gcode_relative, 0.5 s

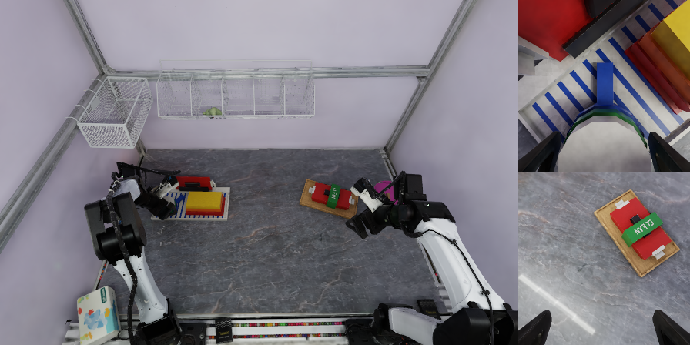R 287 -265 186, 47 33 -82, 57 -82 0, 94. L 433 398 32, 35 -29 -89, -67 -74 -2, 84. Camera -118 63 894, 64 -2 -77, -2 -100 1

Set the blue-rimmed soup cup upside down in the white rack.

T1 G91 G1 X0.3 Y-0.3 Z0.1 A0.0 B0.0 C0.0 S95.2
T2 G91 G1 X-24.1 Y9.2 Z70.2 A-0.7 B0.6 C1.4 S85.5
